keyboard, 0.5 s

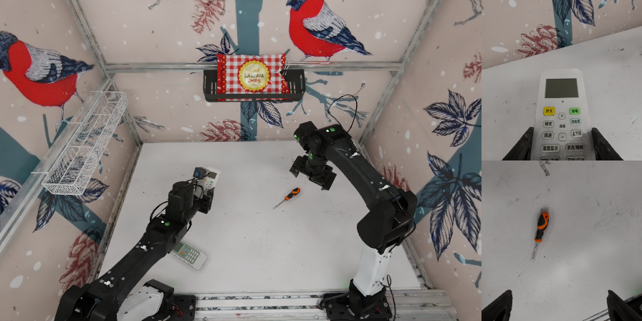R 245 683 479, 8 99 12, 83 0 -56, 92. L -124 693 457, 27 44 86, 94 8 -34, 55. Camera 884, 0 77 64, 100 0 0

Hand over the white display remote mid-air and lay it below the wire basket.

R> f1 L> a118 f12 w22 k2 q17 l1 x41
